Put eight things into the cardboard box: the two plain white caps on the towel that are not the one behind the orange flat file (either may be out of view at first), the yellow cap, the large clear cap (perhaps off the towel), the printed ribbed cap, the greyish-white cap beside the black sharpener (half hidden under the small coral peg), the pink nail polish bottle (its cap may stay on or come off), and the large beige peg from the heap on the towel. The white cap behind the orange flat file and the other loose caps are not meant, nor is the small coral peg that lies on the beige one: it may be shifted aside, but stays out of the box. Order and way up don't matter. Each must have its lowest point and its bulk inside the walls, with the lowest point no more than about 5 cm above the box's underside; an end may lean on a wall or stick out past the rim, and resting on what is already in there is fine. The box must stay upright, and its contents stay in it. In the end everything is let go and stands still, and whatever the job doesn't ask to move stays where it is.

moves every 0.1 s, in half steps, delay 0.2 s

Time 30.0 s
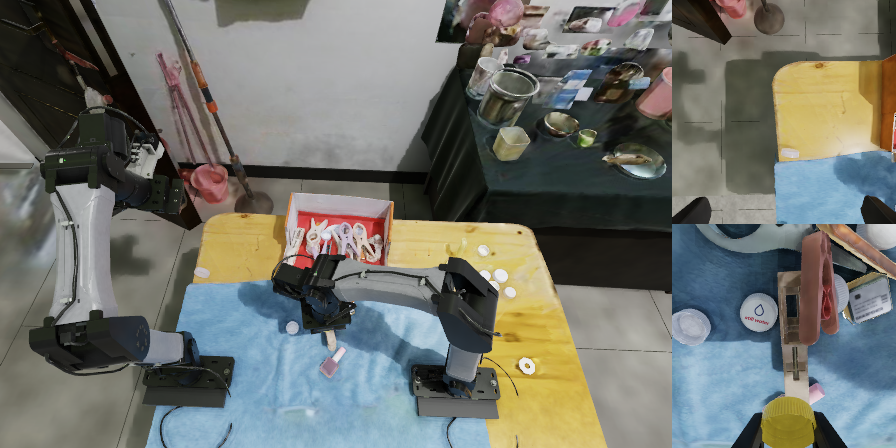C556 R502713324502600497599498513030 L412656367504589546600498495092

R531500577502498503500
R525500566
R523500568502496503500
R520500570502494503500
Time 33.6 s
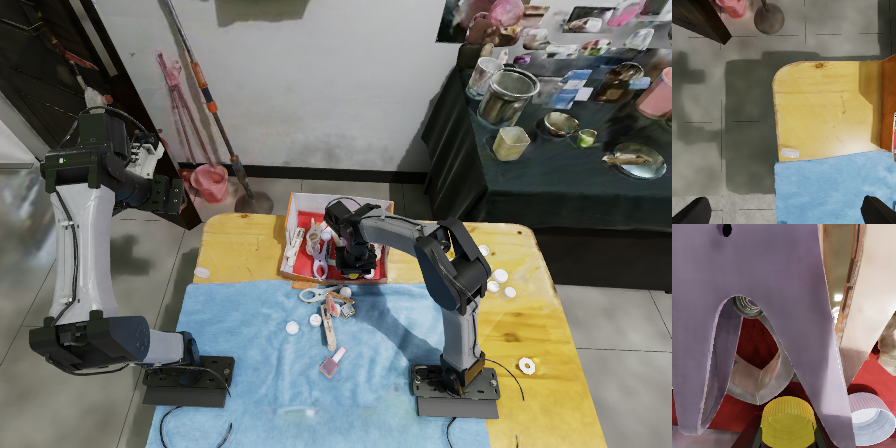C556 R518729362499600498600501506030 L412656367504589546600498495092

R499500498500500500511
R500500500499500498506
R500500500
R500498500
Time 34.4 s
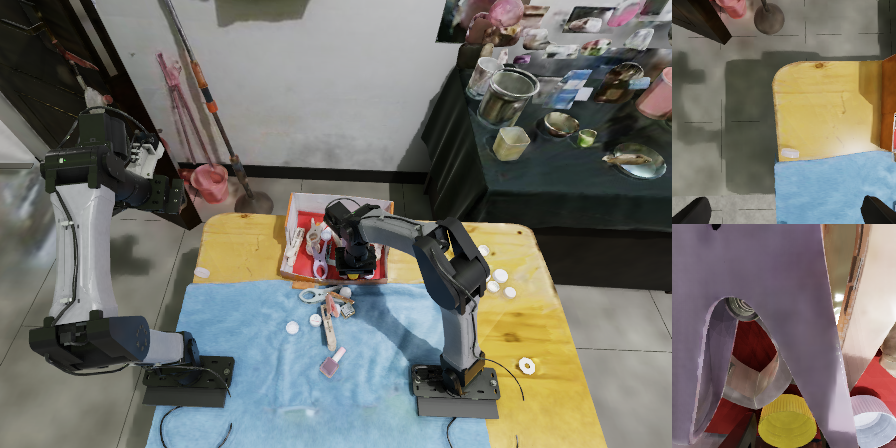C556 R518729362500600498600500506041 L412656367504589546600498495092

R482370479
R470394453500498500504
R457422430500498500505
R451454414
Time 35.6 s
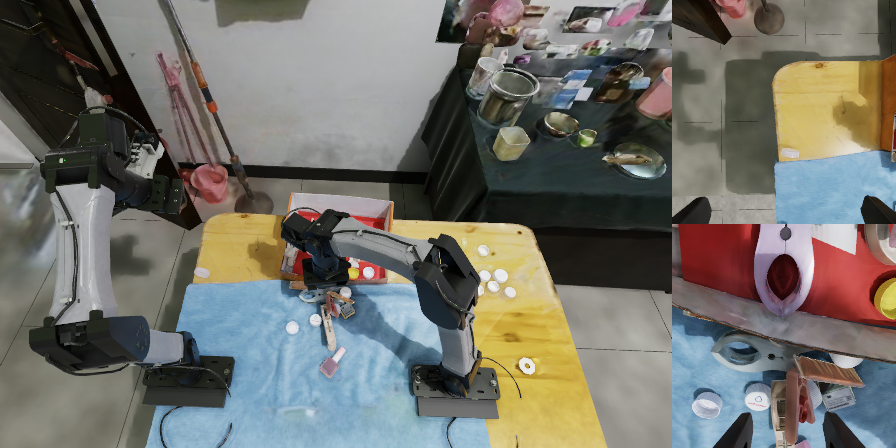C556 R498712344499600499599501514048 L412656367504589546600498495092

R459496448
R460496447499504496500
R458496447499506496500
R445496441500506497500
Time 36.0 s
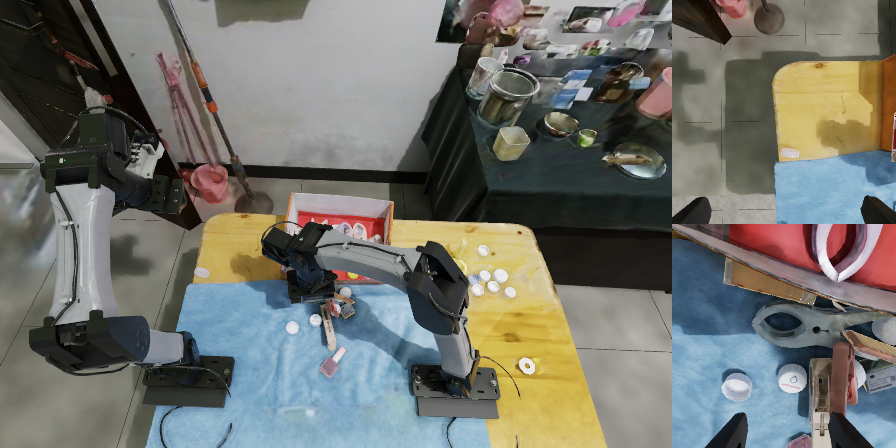C556 R490712335499600499599501516052 L412656367504589546600498495092

R462496449499506496500
R473518458499506496506
R484534472499508496506
R485544476499508496500
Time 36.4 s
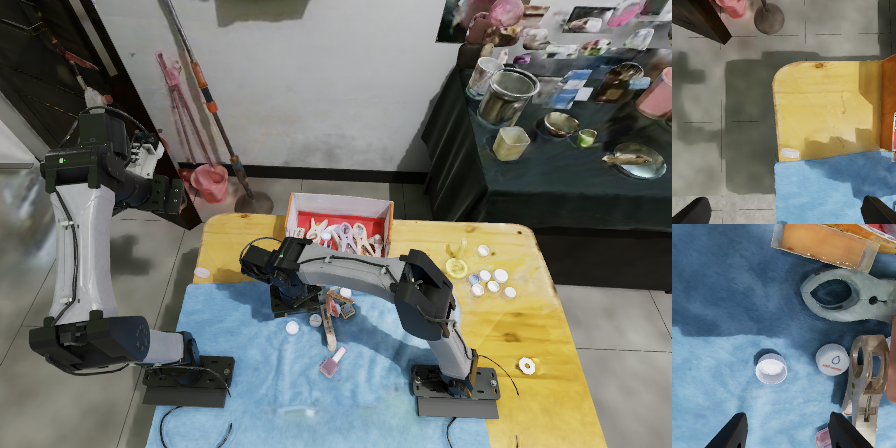C556 R482713327499600499598501518055 L412656367504589546600498495092

R482548479499508498500
R484538479
R489534486
R493530490
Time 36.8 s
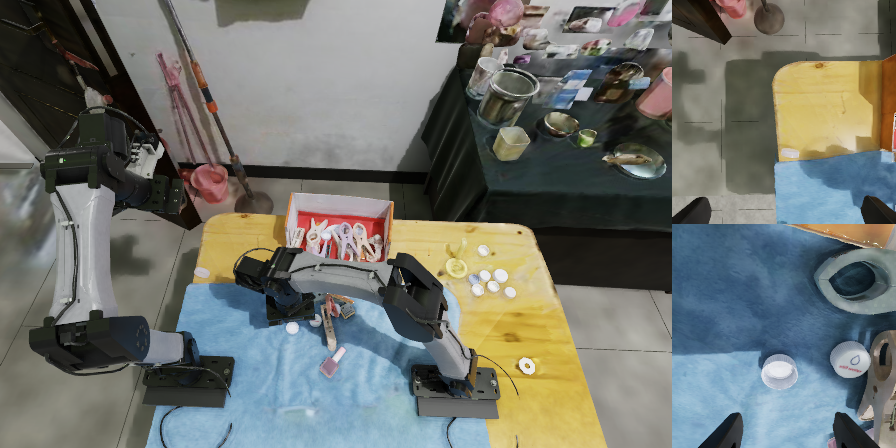C556 R480719325501600498599499516057 L412656367504589546600498495092

R495532494
R497532492
R497530492
R497528492
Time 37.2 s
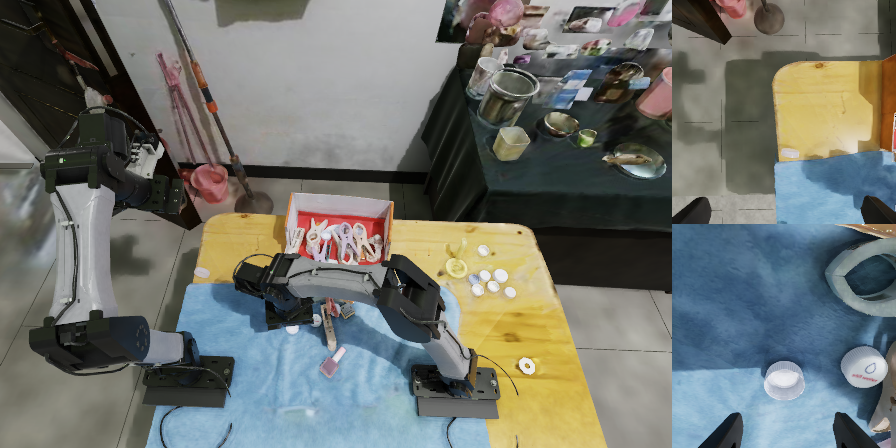C556 R480722325501600498599500515057 L412656367504589546600498495092

R497528492
R497524492
R498520491
R497514492
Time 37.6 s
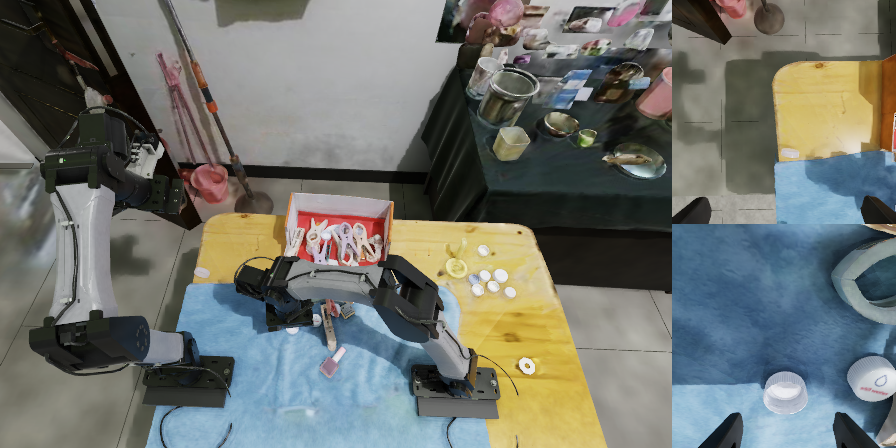C556 R479725325500600498599500515057 L412656367504589546600498495092

R500510493
R501510492
R501510492
R501508492
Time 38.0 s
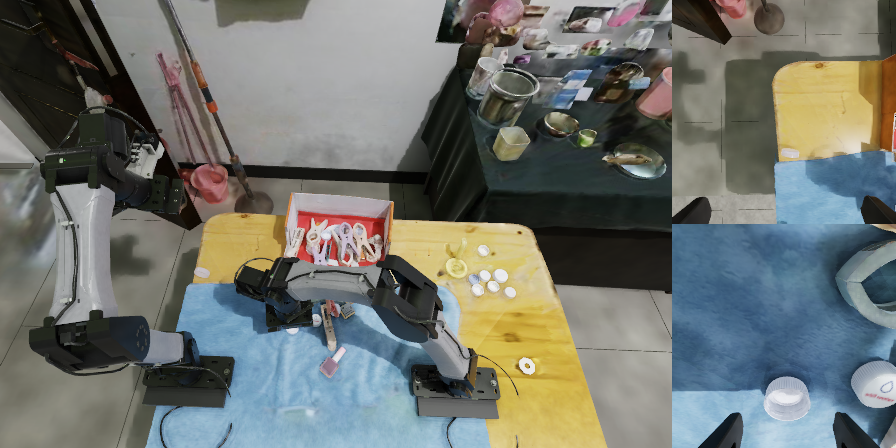C556 R479726325500600498599500515057 L412656367504589546600498495092

R500506493
R499504496
hold
hold
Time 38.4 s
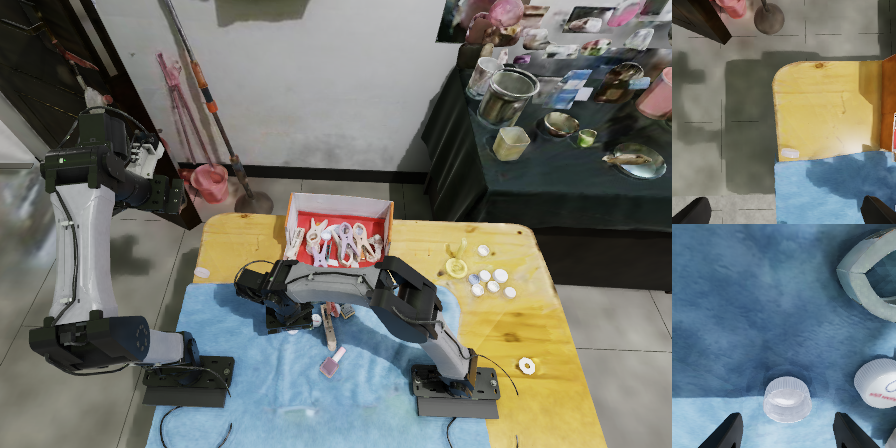C556 R479727324500600498599500513057 L412656367504589546600498495092

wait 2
R502510499
R502520499
R502524499
R497522500
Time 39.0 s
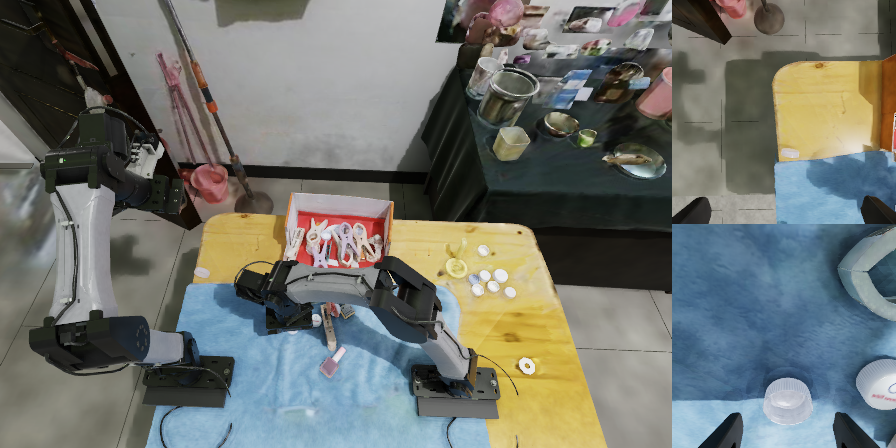C556 R480728324501600498599499513057 L412656367504589546600498495092

R496512501
R494506502
R496500501
hold
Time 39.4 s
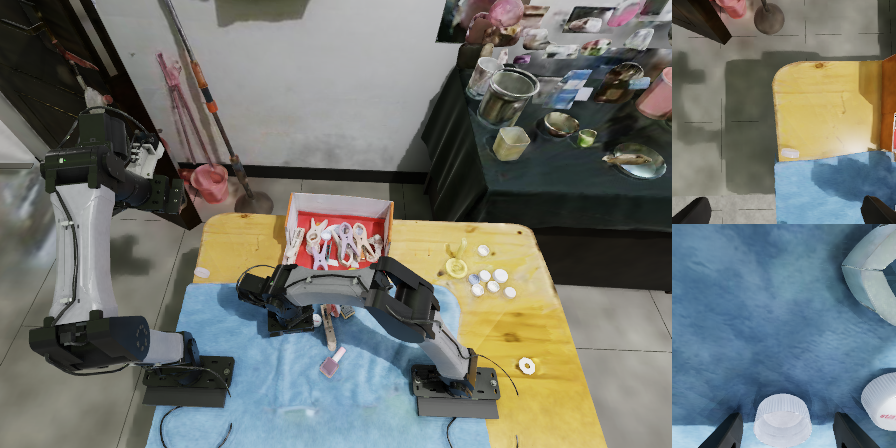C556 R480731324501600498599499513057 L412656367504589546600498495092

R497500500501498502495
R499500498501498502495
R500500500501498502490
R500498500500498500490
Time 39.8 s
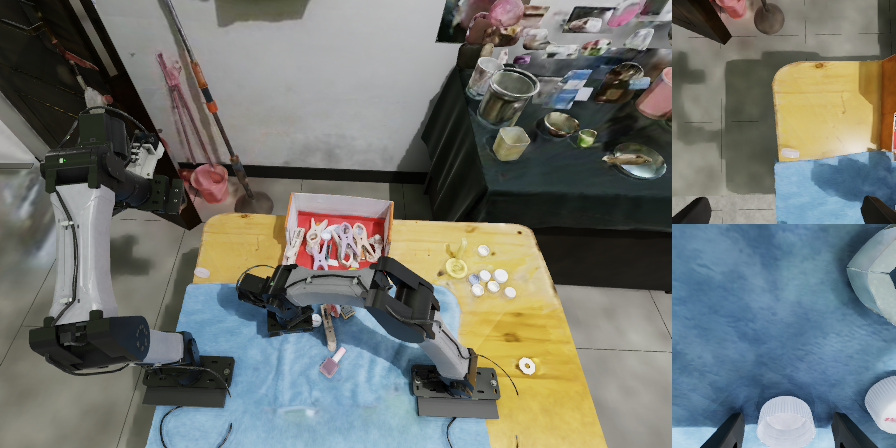C556 R480732324501600498599500513053 L412656367504589546600498495092

R500496500500498500490
R500496500500500500490
R500496500500500500490
R500496500500500500490
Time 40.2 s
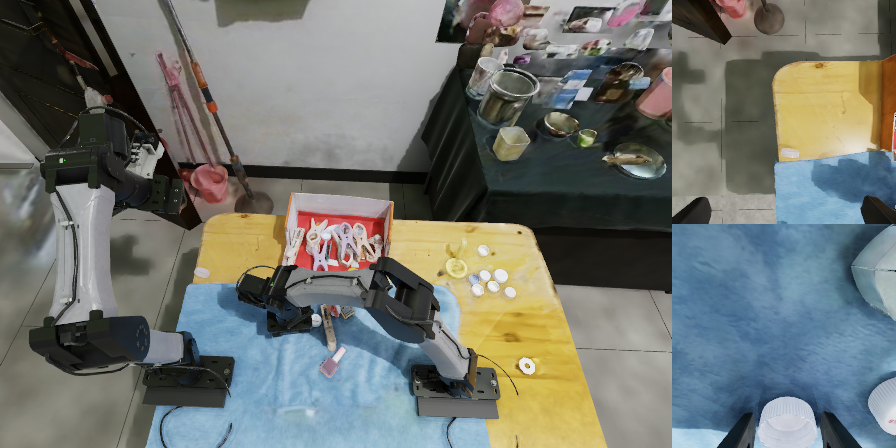C556 R479732324500600498599500513038 L412656367504589546600498495092

R500496500500500500490
R500496500500500500490
R500496500500500500490
R500498500500500500495
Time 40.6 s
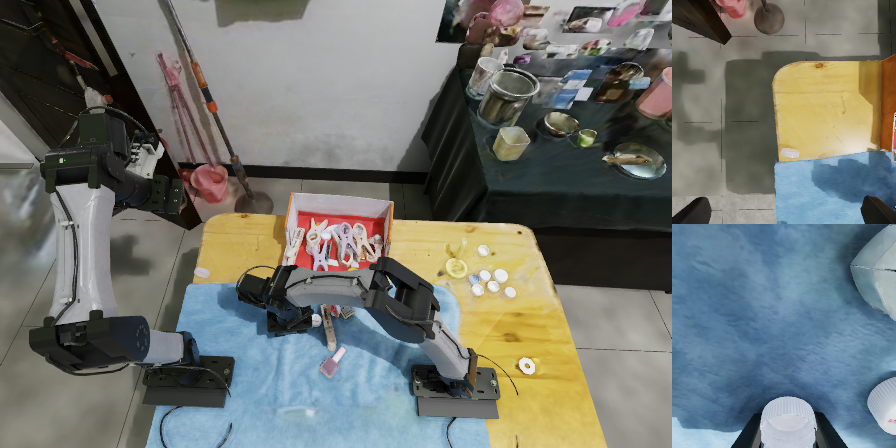C556 R479732323500600498599500513030 L412656367504589546600498495092

R500498500500500500495
R500462500500500500495
R500426500500500500505
R500394500
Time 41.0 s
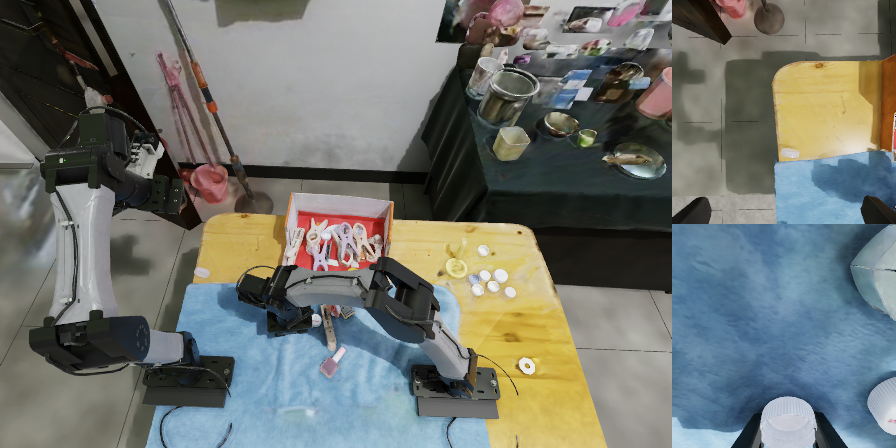C556 R480732323501600498599500513030 L412656367504589546600498495092

R500372500
R508398497
R514428495
R518456494
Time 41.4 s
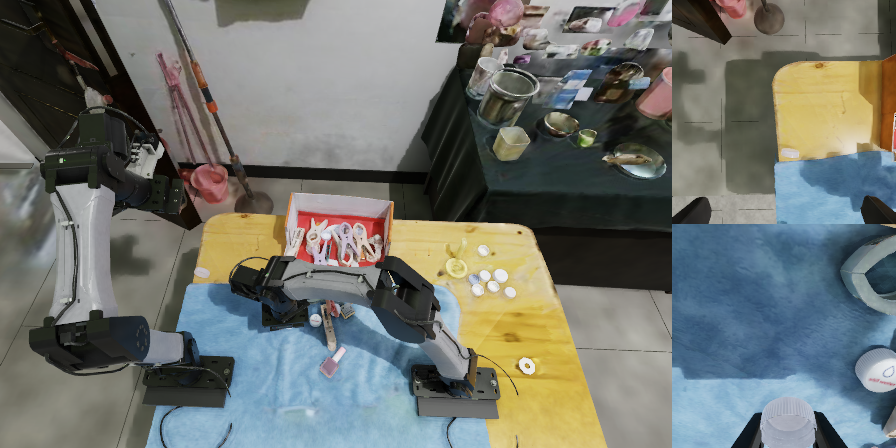C556 R477719324500600498599500513030 L412656367504589546600498495092

R512470496
R506470498
R502470499
R498472501
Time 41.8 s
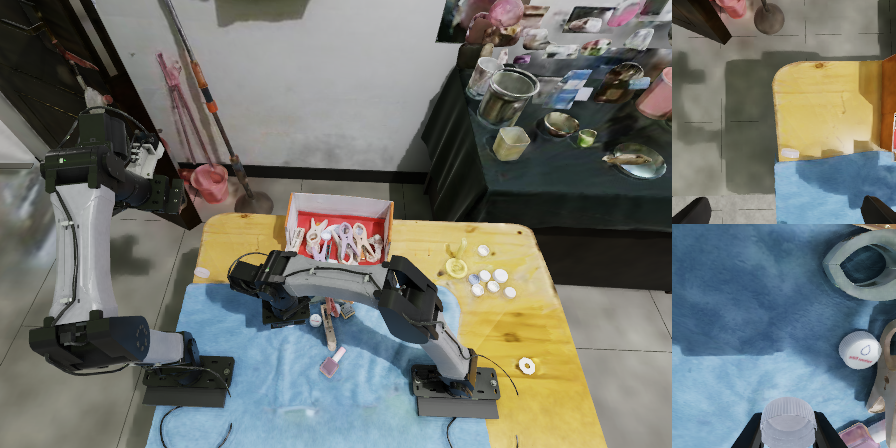C556 R479717324503600497599497513030 L412656367504589546600498495092

R496474501502500506500
R496484501
R500496500
hold
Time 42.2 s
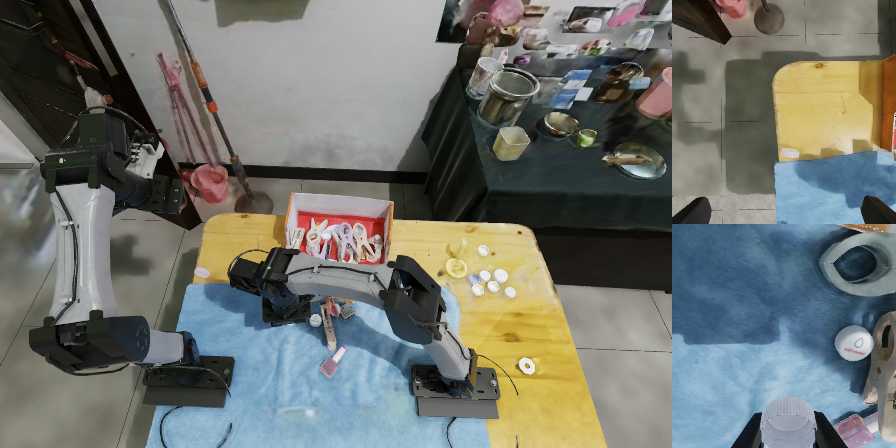C556 R479713324500600498599500513030 L412656367504589546600498495092

R500506500
R500506500
R500506500
R500506500
R500504500
R500504500
R500504500
R500504500
R518504524
R534504549500502500500
R534504549
R538498564502502503500
R537492570502500506500
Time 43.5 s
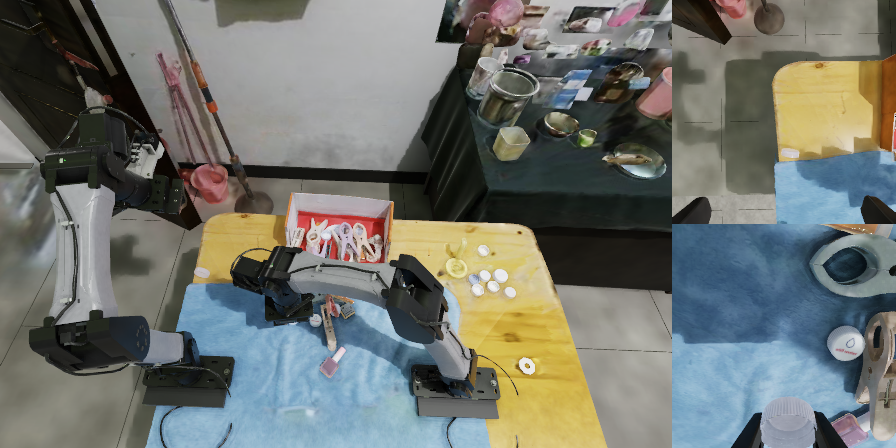C556 R483715327503600497599497512030 L412656367504589546600498495092

R545494576504498505500
R534494565504498505500
R535496566504498505500
R536498568504496505500
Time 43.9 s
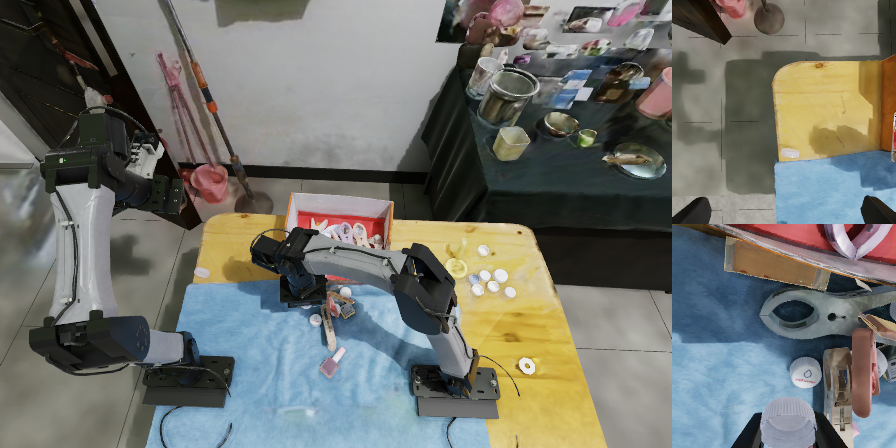C556 R490714337503600497600498508030 L412656367504589546600498495092

R546498578504496505500
R538496567504496505500
R538496567504496505500
R538496567504496505500
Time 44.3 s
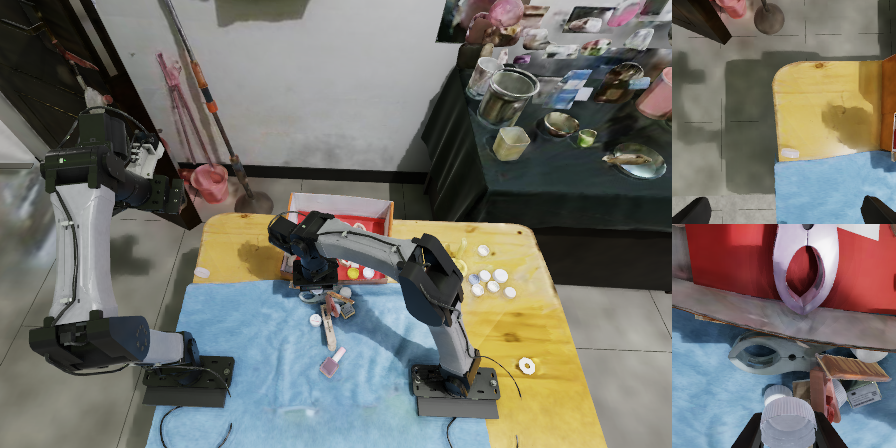C556 R497714347502600496600498505030 L412656367504589546600498495092

R545496576504496505500
R537496565504496505500
R531518554504496505500
R520536540505494504500
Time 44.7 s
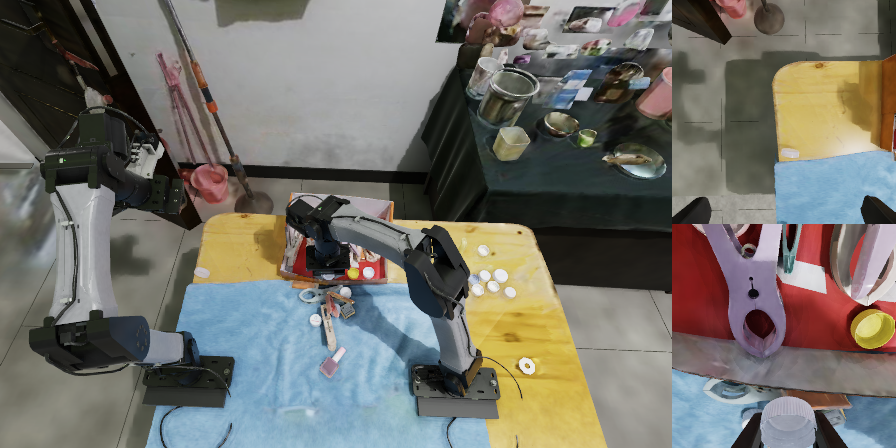C556 R504714356502600496600498503030 L412656367504589546600498495092

R516550535505494504500
R515550534505496504500
R510546533505496504500
R505544526505496504500
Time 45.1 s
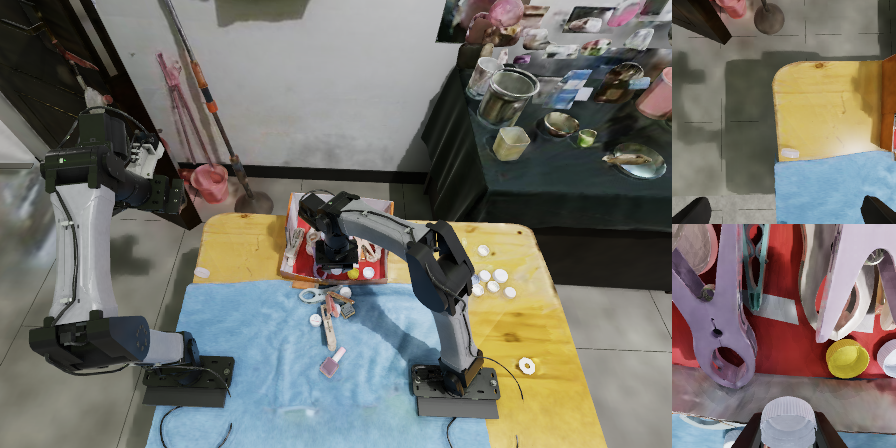C556 R507719359501600496600499504030 L412656367504589546600498495092

R500544517
R501544512
R501540512
R501540512
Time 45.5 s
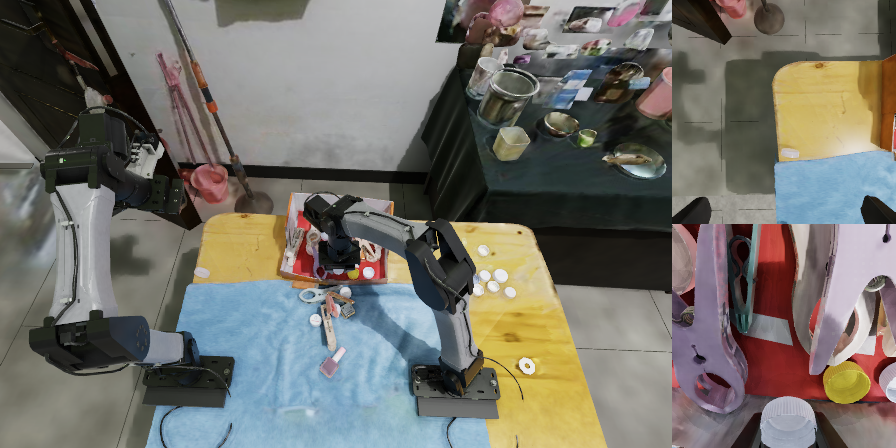C556 R508722361500600498600500504030 L412656367504589546600498495092

R503540510
R503542510
R504538509
R504534509
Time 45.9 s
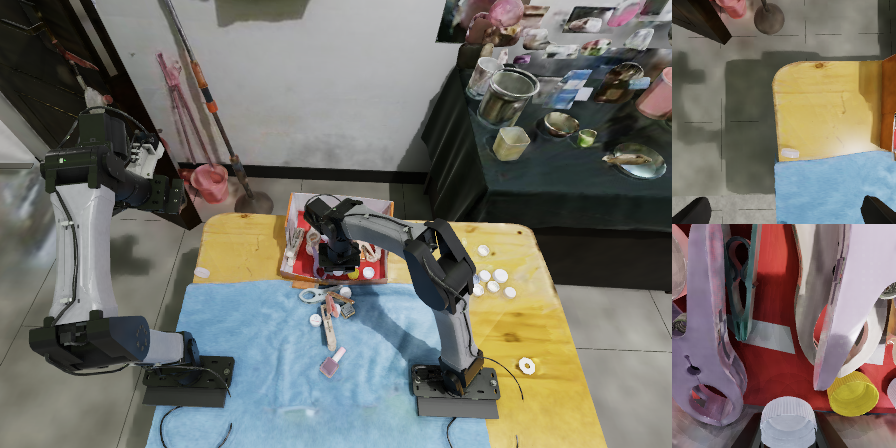C556 R507724361499600499600501505030 L412656367504589546600498495092

R504532509
R505530506
R505530506
R505530506
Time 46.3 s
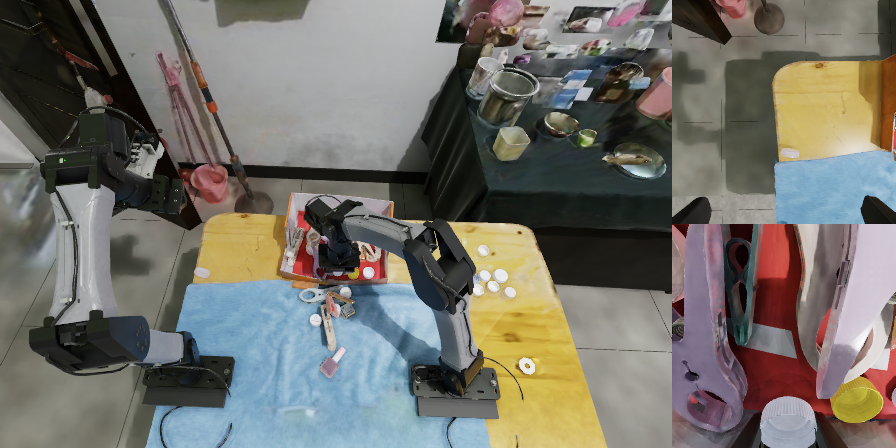C556 R507725361498600499600502505030 L412656367504589546600498495092

R506526505
R506518505
R505506506
R502500506
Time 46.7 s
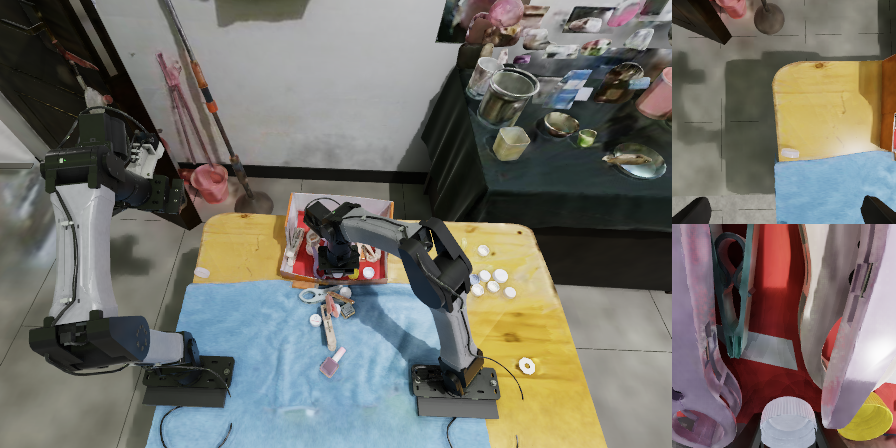C556 R508729361500600498600500506030 L412656367504589546600498495092

hold
hold
hold
R501500502499502498514
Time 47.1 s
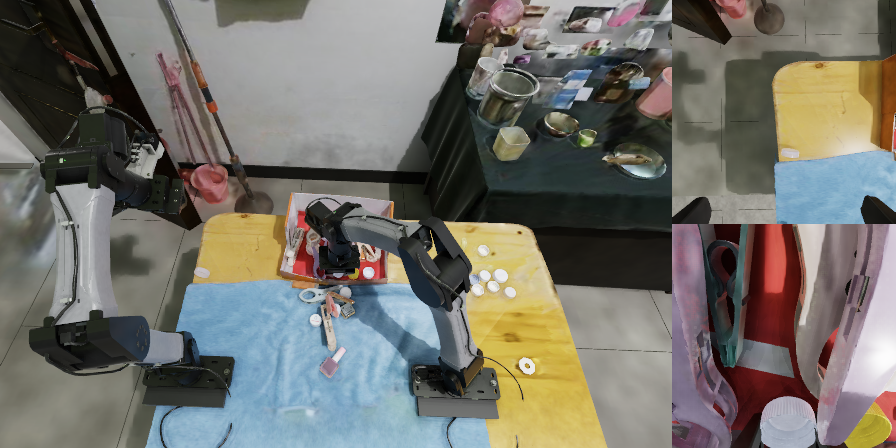C556 R508729362499600498600501506030 L412656367504589546600498495092

R500500500499502498511
R500500500500502500506
R500496500
R501494502
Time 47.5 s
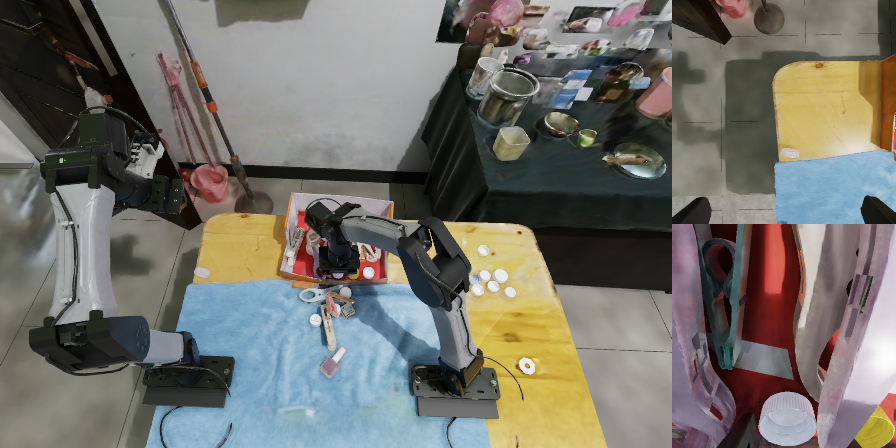C556 R508729362500600498600500506041 L412656367504589546600498495092

R501494502
R500494500
R500468500
R498442501
R498404494
R496372488
R494388452500492500500
R493414420500486500500
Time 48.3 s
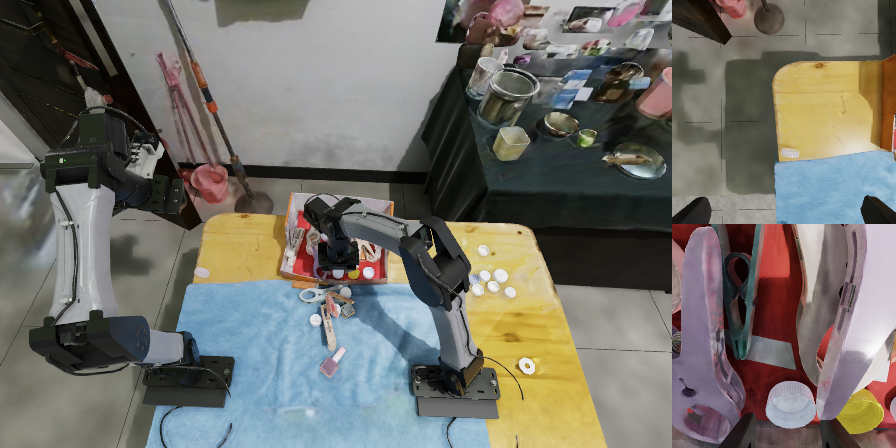C556 R507722363500600498600500506041 L412656367504589546600498495092

R492448403498482497500
R491478399496482495495
R495496414496484495495
R499500428498488497500
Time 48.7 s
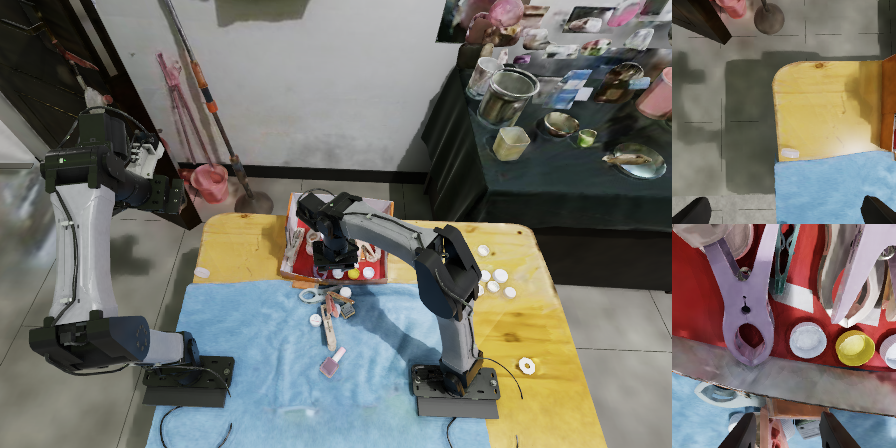C556 R503713353499600499599501515039 L412656367504589546600498495092

R495494444501492502500
R492488459504494505500
R490492473505498506500
R490496483504500509500
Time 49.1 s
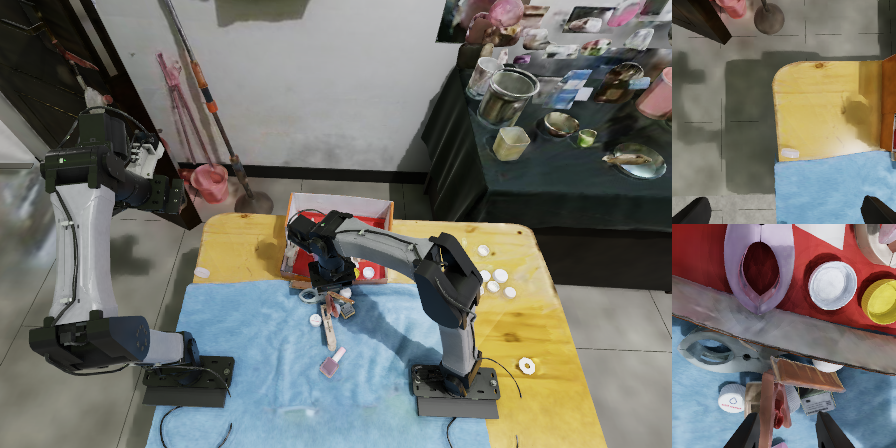C556 R504715343504600496597497522037 L412656367504589546600498495092

R492502489503502508500
R492502489505502506500
R487500490504502509500
R489502488503500508500
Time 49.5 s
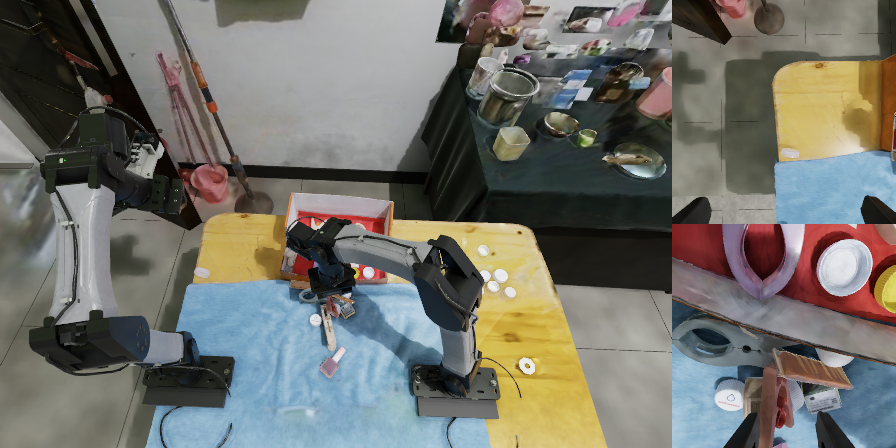C556 R504718342504600496597497523037 L412656367504589546600498495092

R489502488503500508500
R488496491503500508500
R490492490503500508500
R490490490503500508500
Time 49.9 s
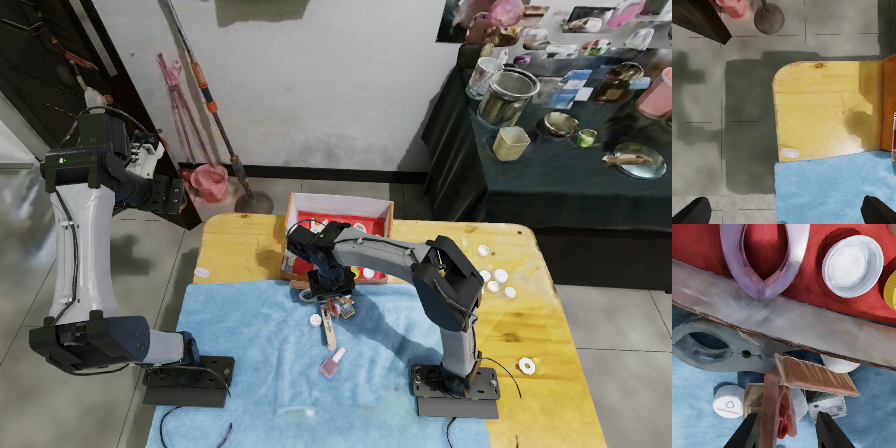C556 R504720341503600497597498523037 L412656367504589546600498495092

R493488490502500506500
R493488490504502505500
R493486490502502506500
R494486492502500506500
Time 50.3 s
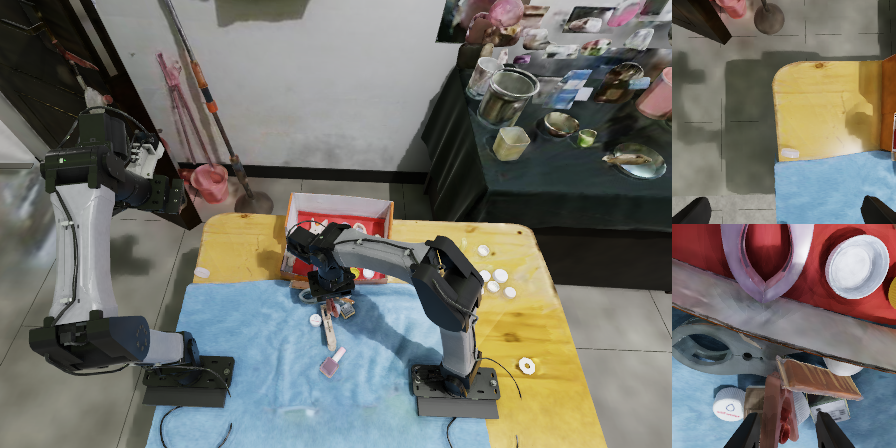C556 R503720341503600497597498523037 L412656367504589546600498495092

R495488496
R496494498
hold
hold
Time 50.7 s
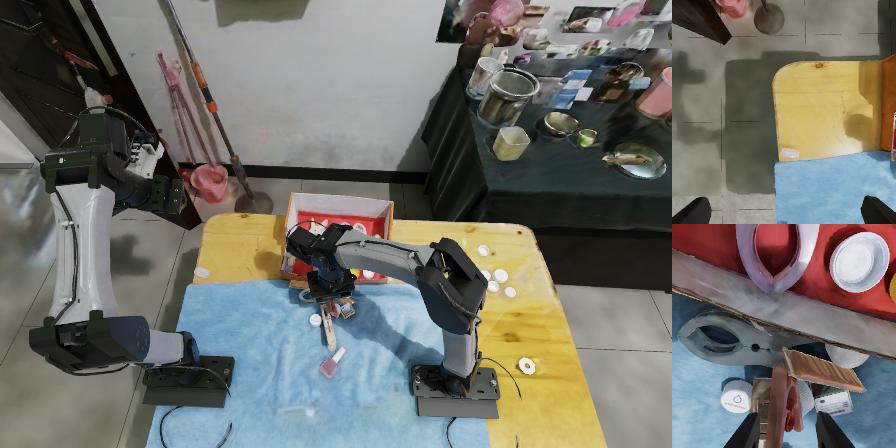C556 R503718341500600499597500522037 L412656367504589546600498495092

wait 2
R500514497500502500500
R499522496500504500500
R499528496500506500500
R497524500
R496522501500506500500
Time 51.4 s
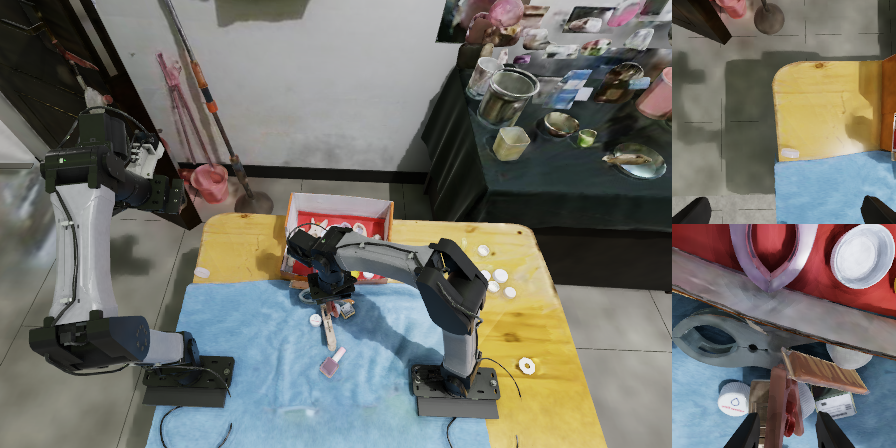C556 R503721339501600498598500521037 L412656367504589546600498495092

R496518501
R496520501
R498526501
R500530500
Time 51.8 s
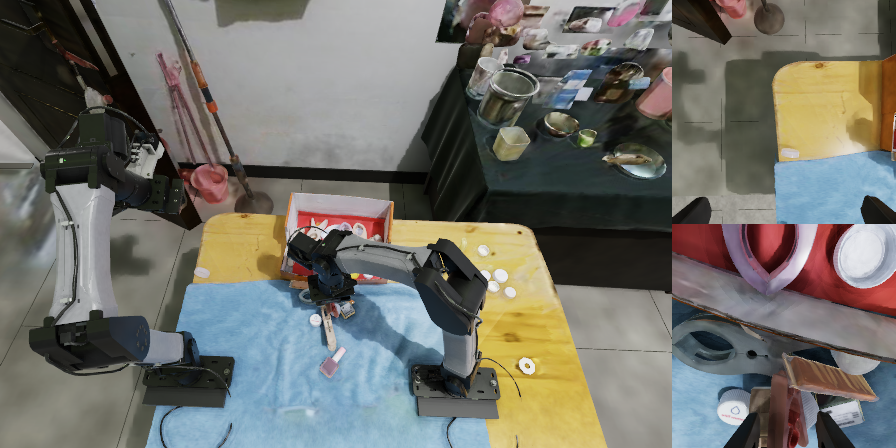C556 R502722340499600499598501519037 L412656367504589546600498495092

R500526500
R500522500
R503520500
R504520499
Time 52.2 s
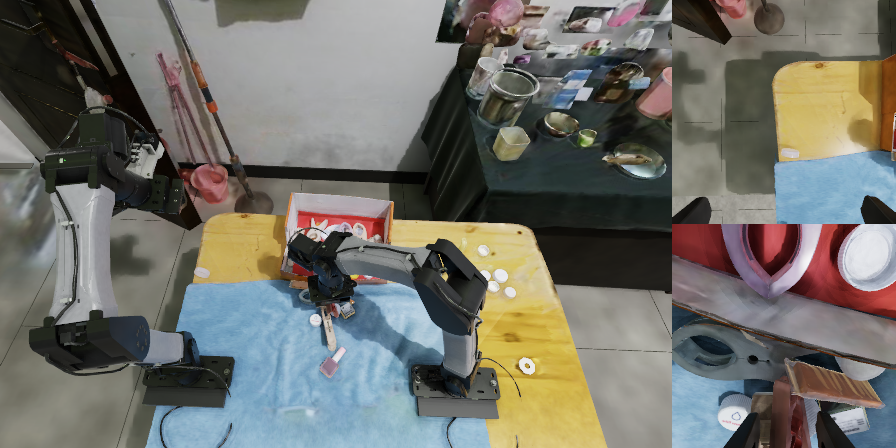C556 R502723340498600500598502519037 L412656367504589546600498495092

R504520499
R504520499
R504516499
R502508499
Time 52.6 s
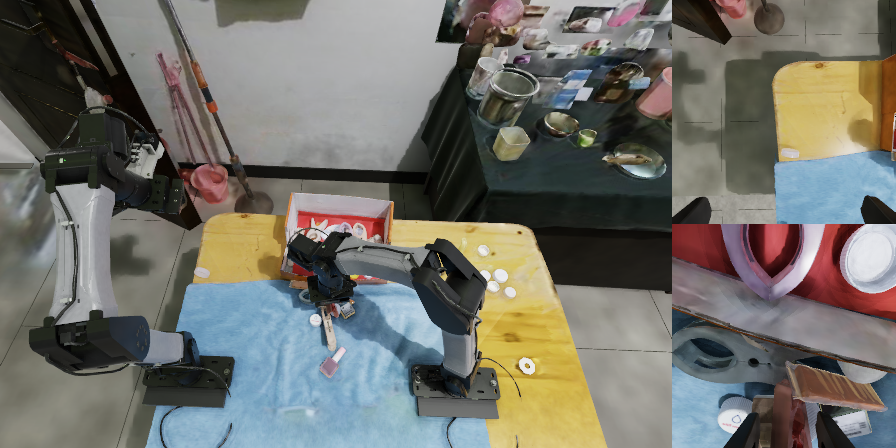C556 R502725340499600499598501519037 L412656367504589546600498495092

hold
hold
R502502499500500500495
R502500499500500500495
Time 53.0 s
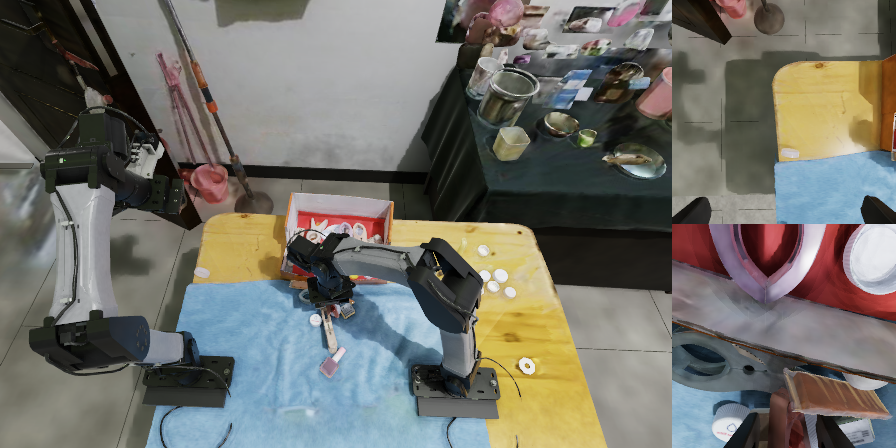C556 R502725340500600499598500519037 L412656367504589546600498495092

R502500499500500500490
R500500500500500500490
R500500500500500500490
R500500500500500500490
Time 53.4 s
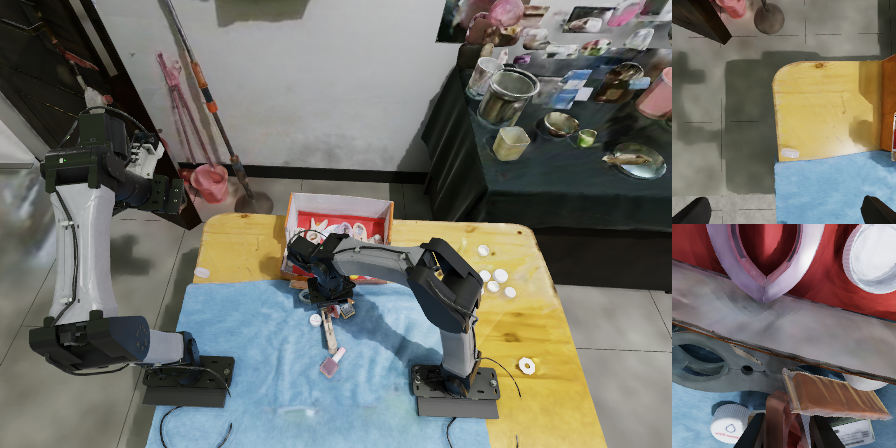C556 R502726340500600499598500519024 L412656367504589546600498495092

R500500500500500500490
R500500500500500500495
R500500500500500500495
R500464500500500500495
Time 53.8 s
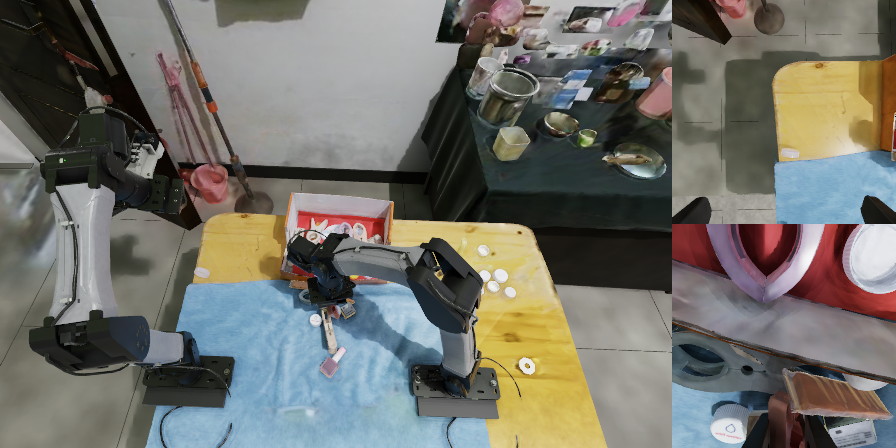C556 R502726339500600499598500519022 L412656367504589546600498495092

R500428500500500500505
R500430500
R498440501
R508460497
